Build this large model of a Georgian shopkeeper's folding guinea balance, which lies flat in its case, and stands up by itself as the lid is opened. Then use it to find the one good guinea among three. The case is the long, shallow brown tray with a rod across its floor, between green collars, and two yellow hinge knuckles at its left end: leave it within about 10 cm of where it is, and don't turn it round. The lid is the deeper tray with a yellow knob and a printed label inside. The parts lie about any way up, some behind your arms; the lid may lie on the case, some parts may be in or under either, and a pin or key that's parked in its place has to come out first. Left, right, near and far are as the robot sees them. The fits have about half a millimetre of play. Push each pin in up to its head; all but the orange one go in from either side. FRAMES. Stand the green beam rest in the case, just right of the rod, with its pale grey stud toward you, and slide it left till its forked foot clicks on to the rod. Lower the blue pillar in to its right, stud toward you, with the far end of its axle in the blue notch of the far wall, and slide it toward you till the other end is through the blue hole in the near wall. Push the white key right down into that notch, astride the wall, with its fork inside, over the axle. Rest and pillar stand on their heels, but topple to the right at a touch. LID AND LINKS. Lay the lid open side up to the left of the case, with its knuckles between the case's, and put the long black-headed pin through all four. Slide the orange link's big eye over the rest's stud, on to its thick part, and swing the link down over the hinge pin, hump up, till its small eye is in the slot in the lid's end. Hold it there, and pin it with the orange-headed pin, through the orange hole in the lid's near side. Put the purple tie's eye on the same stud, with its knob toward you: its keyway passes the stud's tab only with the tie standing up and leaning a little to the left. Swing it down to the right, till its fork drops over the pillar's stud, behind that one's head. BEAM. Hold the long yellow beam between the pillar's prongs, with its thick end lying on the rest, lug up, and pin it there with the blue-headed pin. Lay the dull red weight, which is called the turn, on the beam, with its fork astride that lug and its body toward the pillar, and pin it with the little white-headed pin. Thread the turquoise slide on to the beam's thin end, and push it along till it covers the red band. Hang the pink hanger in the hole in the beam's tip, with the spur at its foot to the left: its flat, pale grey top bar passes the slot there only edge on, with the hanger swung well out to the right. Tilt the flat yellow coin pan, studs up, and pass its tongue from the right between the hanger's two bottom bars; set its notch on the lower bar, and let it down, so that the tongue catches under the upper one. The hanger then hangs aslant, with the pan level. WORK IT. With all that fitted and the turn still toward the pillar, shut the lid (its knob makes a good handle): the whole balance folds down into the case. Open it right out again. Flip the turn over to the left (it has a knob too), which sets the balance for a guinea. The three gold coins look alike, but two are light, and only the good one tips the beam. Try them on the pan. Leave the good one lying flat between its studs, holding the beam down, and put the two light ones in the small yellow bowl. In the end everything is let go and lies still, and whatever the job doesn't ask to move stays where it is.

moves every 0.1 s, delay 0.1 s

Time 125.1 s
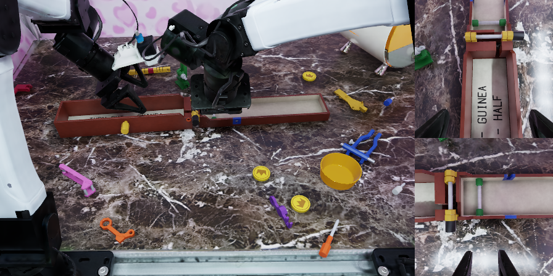C545 R505613384501589546600499501025 L462614396562578505504503400085

R541483490496499501500 L499485501498499501500
R529481494 L499488501
R530480495 L502493506498496503494
R534483493498498502500 L506498511496493505494
R542484490496498501500 L508499517496491507488
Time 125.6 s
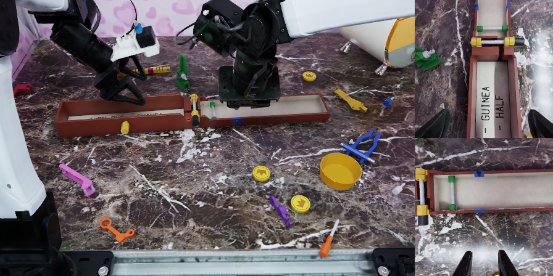C545 R518610381501591541600499501025 L463610398562579506507503400080

R530484494 L507501515497493506491
R530484494498499501500 L505506516496492507488
R534487491497498500500 L503511517495491507489
R543487488496498500500 L504511521495490508492
R533487491 L503512516496492507500
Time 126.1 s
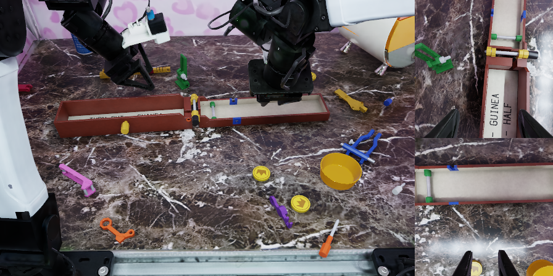C545 R532605379501593537600499499025 L467606404557582511515503401061

R532485491498498501500 L504513517495492507491
R533488490497497501500 L504513519495491508494
R541488488495498500500 L507512524495490509495
R532489490497498500500 L504514516495492508500
R531489489497497500500 L503514516495491508494
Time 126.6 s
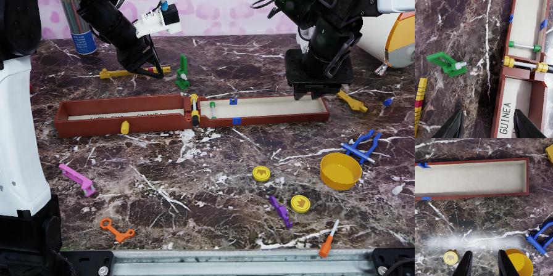C545 R547600379501594534600500496025 L471605411551585514523503403053

R533491487496496500500 L502515517494490509492
R541489486495497500500 L504514522495489510494
R531490489497498500500 L503514515495491508500
R529490487497497500500 L503515514494491508491
R531491487496496500500 L502515516494490509494
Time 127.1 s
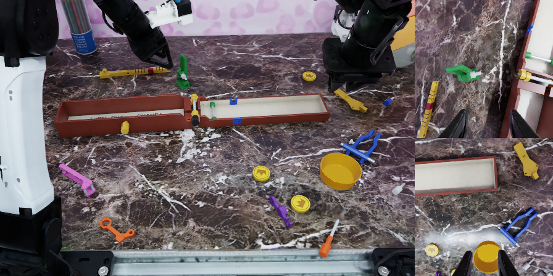C545 R559596376501595531600499497025 L475605417545588516531502405041

R540489487495497501500 L505515521494489510495
R530490488497497501500 L503517514495492508500
R527489487497495501500 L504517515494490509500
R527488488497494501500 L504516520493488511500
R534486490497496501500 L507515527494486512500
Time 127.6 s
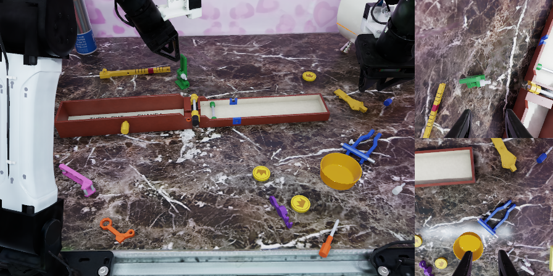C545 R573594373502597524600499496025 L479603425538591519541502409037

R527485492499497501500 L505517518494489511500
R519484493500495501500 L498521504492492509500
R515486493500495501500 L492521498492494507500
R515486493500495502500 L491520498494496506500
R514488494501497501500 L492519500496497505500
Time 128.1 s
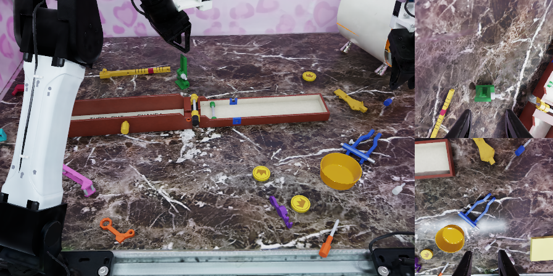C545 R584591372503598520600498495025 L482603428531593519547502412037

R510489494501496501500 L493519502497498505500
R507490495501496501500 L494519502497498505500
R507490497502497502500 L495517502497499504500
R506490497502498502500 L496512501498499503500
R506491497502498502500 L498503501
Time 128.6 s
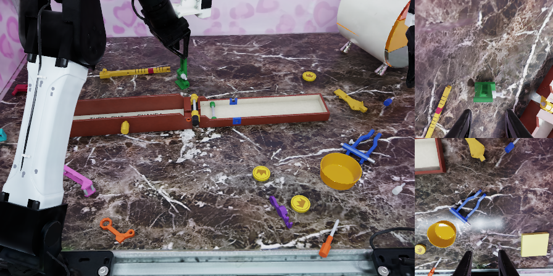C545 R589590371502598519600498496025 L481609428527595516548501413037

R505491498502498501500 L499496502
R502492498502498501500 L500495501
R499493499502498501500 L500495501
R498494499502498502500 L501497501
R498494499 L501497500
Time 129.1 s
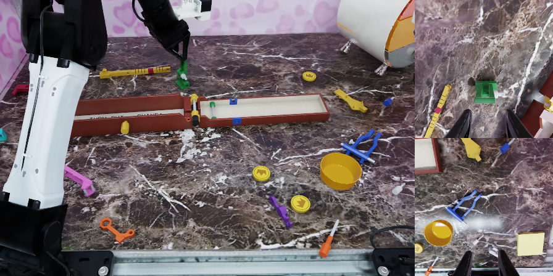C545 R591589370502598519600498497025 L481609429526595516549501413037

R498494499 L500497500
R498494500 L500497500
R498494500 L500497500
R499495500 L500497500
R499496499 L501497500
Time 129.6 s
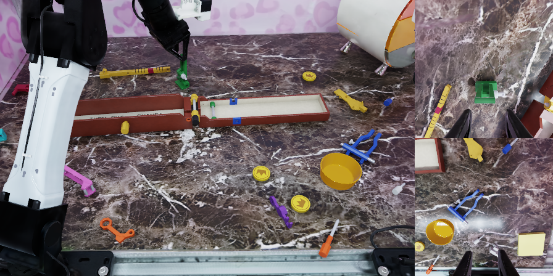C545 R590588370500598519600500498025 L481609429526595516549501413037

R500498499 L501497500
L501497500
L501497500
L501497500
L500497500
L501505502
L502512504
L502513504
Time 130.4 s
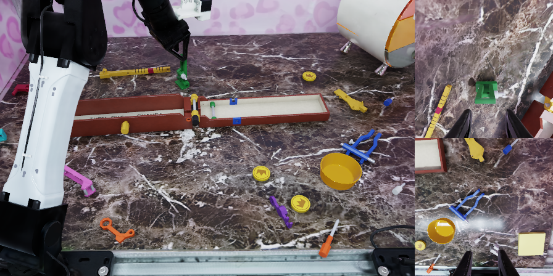C545 R590587370500598520600500498025 L481609429526595517549502413037

L502516503
L503517503499499500500
L503519502
L503519502
L503522501
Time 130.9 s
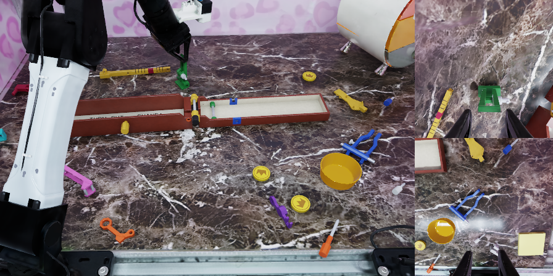C545 R590587370500598520600500498025 L481611431527594519550503413037

L503524500
L504525500
L503525500497500501500
L503525499497500501500
L501525498496500501500
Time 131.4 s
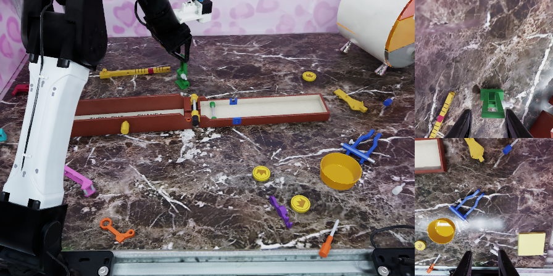C545 R590587370500598520600500498025 L482612432528594520550504414037

L501522498496500501500
L501520499497500501500
L502520498496500501500
L501520498496500501500
L501519498496500501500
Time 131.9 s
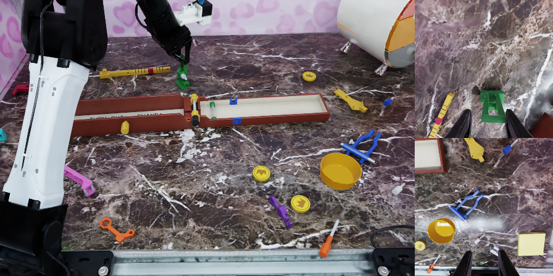C545 R590587370500598520600500498025 L482614432527594520550503414037

L501515498497500501500
L501508498
hold
hold
L501498500
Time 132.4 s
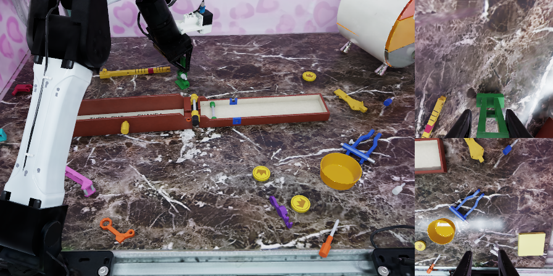C545 R590587370500598520600500498025 L482618431527595517550501414037

L500498500
L500498500
L499498500
L500498500
L500498500
L500498500
L500498500
L499498500500500500495
L500498500500500500495
L500498500500500500490
L500498500500500500490
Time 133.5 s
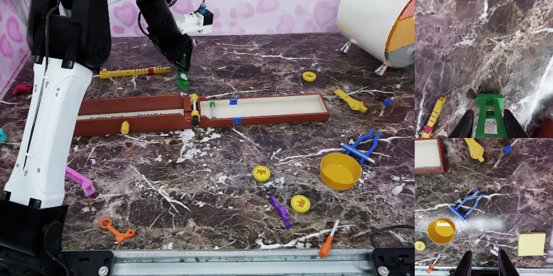C545 R590588370500598520600500498025 L482618431527595517550501414029

L500498500500500500490
L500498500500500500490
L500498500500500500490
L500498500500500500495
L500498500500500500495
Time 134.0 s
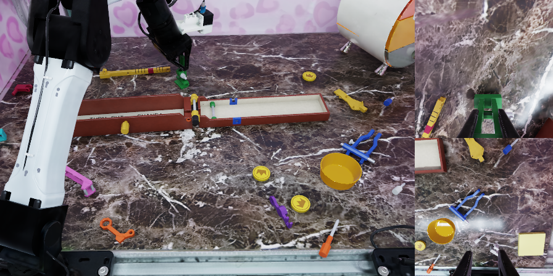C545 R590588370500598520600500498025 L482618431527595517550501414021

L500498501500500500495
L500498501501500500505
hold
hold
hold
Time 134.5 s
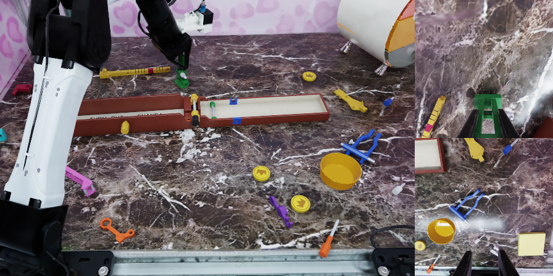C545 R590588370500598520600500498025 L482617431527595517550501414021

L498487501
L497474501
L500457496501502500500
L503448491500504500500
L511462476497508501500
L519478463495513501500
L521497458493514502500
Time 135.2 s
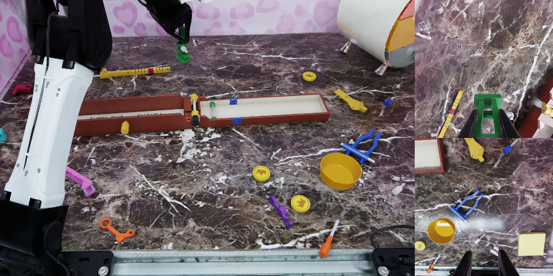C545 R590588370500598520600500498025 L485600430529594521547505412021

L524497456495516501500
L526490461499517499500
L526487466502517497500
L530491469503518496500
L530497470503518496500
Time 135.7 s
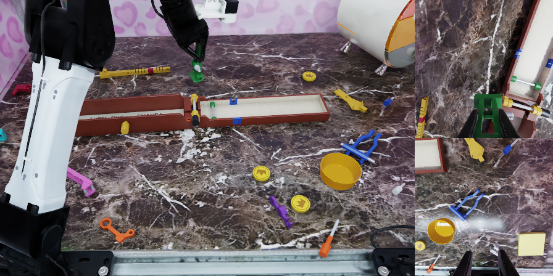C545 R590588370500598520600500498025 L494602413528596508528500404021

L529501472503517496500
L522499480503513496500
L518498485503510496500
L515498489503509495500
L513500488503508496500
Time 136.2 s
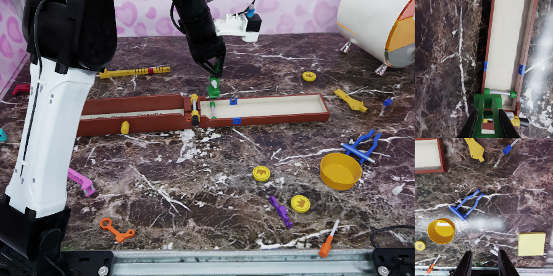C545 R590588370500598520600500498025 L502606404529596504513500401021

L511500489502507496500
L512498490502507496500
L511495492502506496500
L509495493502506496500
L508495493502505496500
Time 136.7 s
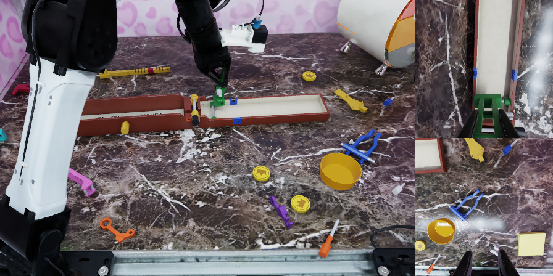C545 R590588370500598520600500498025 L505609401530596502507500400021

L508495492502505496500
L508495492502505496500
L507493494501504496500
L505492496501503496500
L504491497501502497500
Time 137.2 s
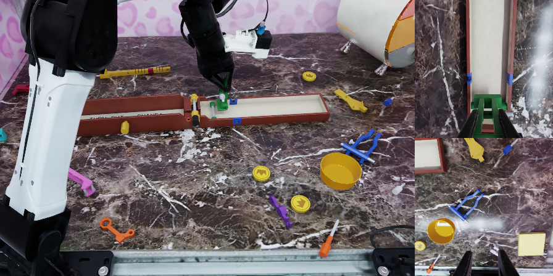C545 R590588370500598520600500498025 L507610400530595502504501400021

L503491498501502497500
L503491497501502497500
L503491497501502497500
L502492498501502497500
L502495498
L501499498
L500502499
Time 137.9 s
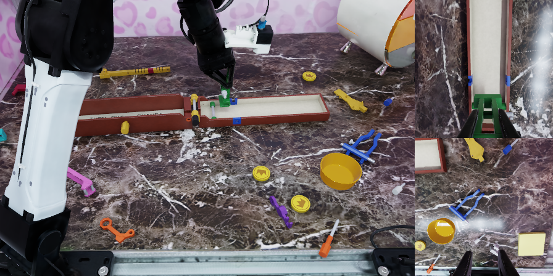C545 R590588370500598520600500498025 L508607399533594503503502400021

L500502499
hold
hold
L500501500500500500490
hold
hold
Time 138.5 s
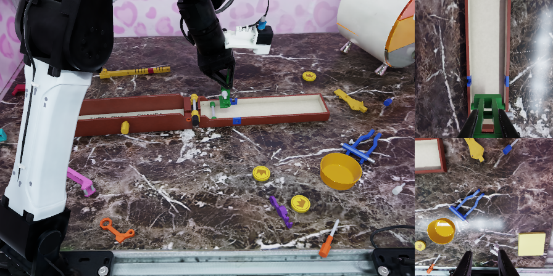C545 R590588370500598520600500498025 L508608399533594502502502400021

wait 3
L499507501
L499513501
L499512501
L499511503
L499509504
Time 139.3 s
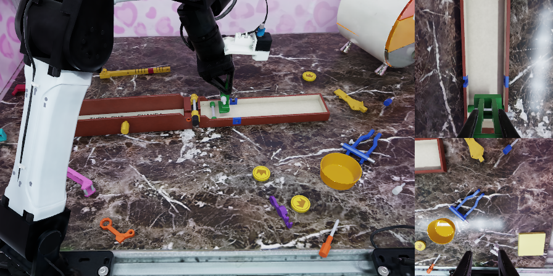C545 R590588370500598520600500498025 L507611398533594502502501400021

L498511504
L498511503
L499509503
L498510503
L498511502
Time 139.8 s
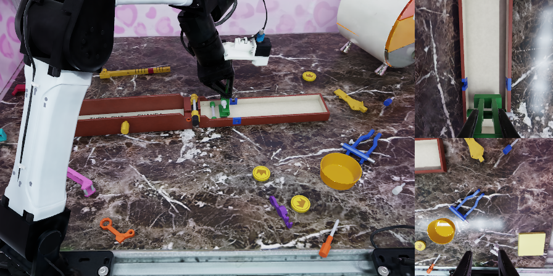C545 R590588370500598520600500498025 L507614398533594502502502400021

L498508502
L499506503
L499503503
L499503503
L498503502
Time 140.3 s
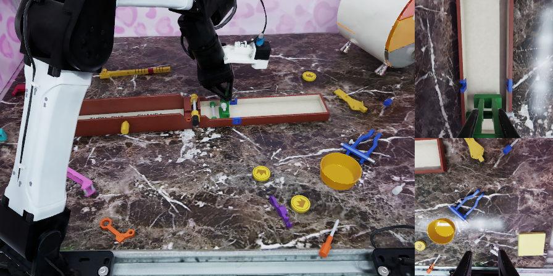C545 R590588370500598520600500498025 L507615398534594503501502400021

L498503502
L498503502
L498503502
L498503502
L498503502
L499503501
L500503501
L500503500
L500503500
L500503500
L500502500
hold
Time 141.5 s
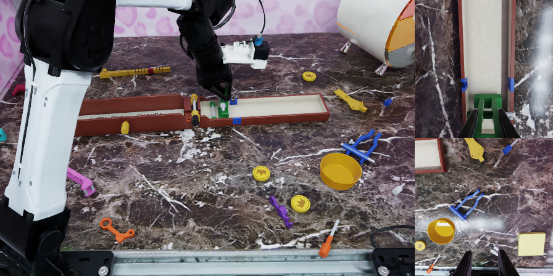C545 R590588370500598520600500498025 L507616399533594502502502400021

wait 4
L499499501
L498499501
L497499501
L496499500
L496500499
L496500499
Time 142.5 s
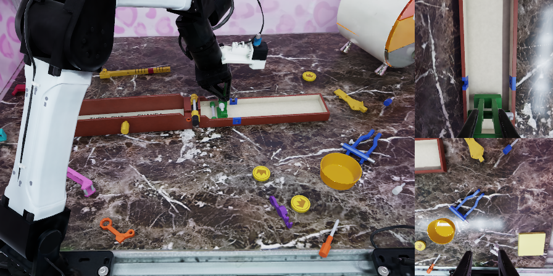C545 R590588370500598520600500498025 L506616399533594502502502400021

L495500498
L495500497
L494500496
L494500496
L493500496
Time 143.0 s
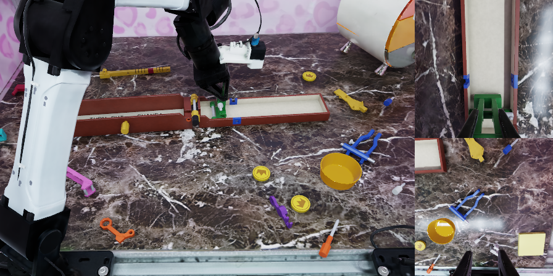C545 R590588370500598520600500498025 L505616400534594502502502400021

L494500496
L494500496
L494500496
L494500496
L494500496
L494500496
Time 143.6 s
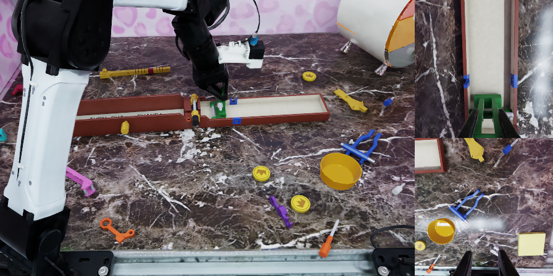C545 R590588370500598520600500498025 L505616400535593503502502400021

L495500498
L495500498
L496500498
L496500498
L497500499
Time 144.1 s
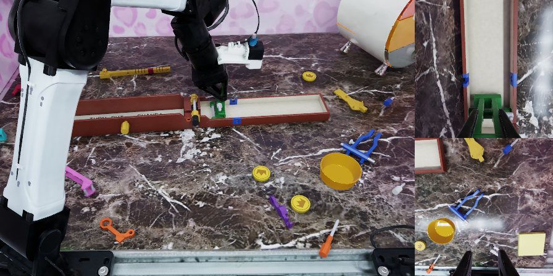C545 R590588370500598520600500498025 L505616399535594503501503400021

L497500499
L497500498
L498500498
L498500498
L498500498
L498500498
L498500499
L498500498
L498500499
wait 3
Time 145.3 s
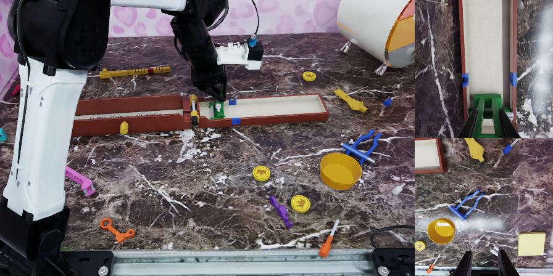C545 R590588370500598520600500498025 L504616399534594502501502400021

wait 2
L504499499500499501490
L507499498
L510498498
L512498497
L513498498
L510498500
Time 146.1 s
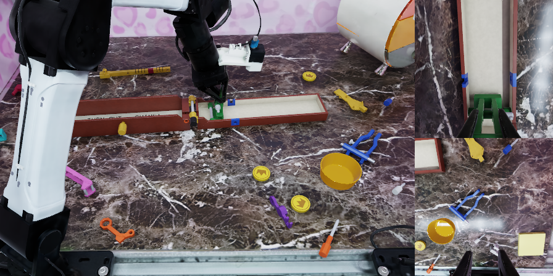C545 R590588370500598520600500498025 L504617398530595502503502400021

L508498503501500498490
L509497504502500497490
L510498504502501497490
L511498503502501496490
L511498503502501496490
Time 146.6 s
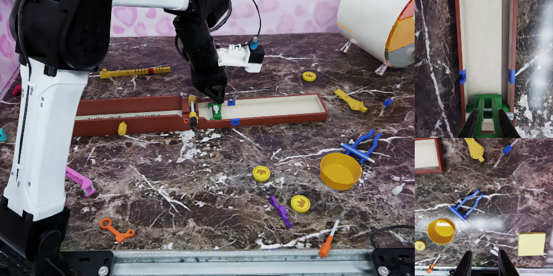C545 R590588370500598520600500498025 L503617398529596502503501400021

L512498503502501496490
L512497503502501496490
L511497503502501496490
L509498504502501496490
L509497504502501497490
L508498503501501497490
L508498503501501497490
L507498503501501497490
L505498503
L503499502
L502501501
L500502500
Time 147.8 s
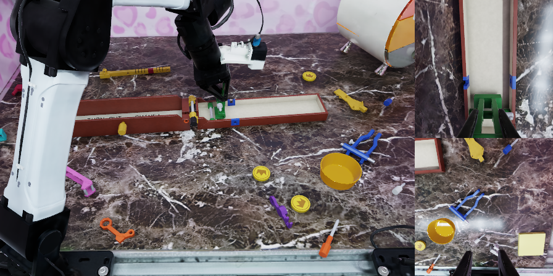C545 R590588370500598520600500498025 L505615398532595504503503400021

L499503500
L499503500
L499503500
L499503499
L499502499
hold
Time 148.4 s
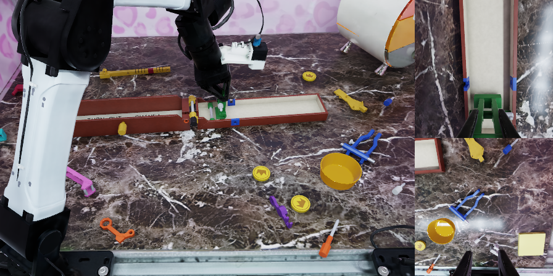C545 R590588370500598520600500498025 L506616398532595503503502400021

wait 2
L499501498
L498501497500499500490
L498501496
L498501496
L498500496
L499498497
L499498497
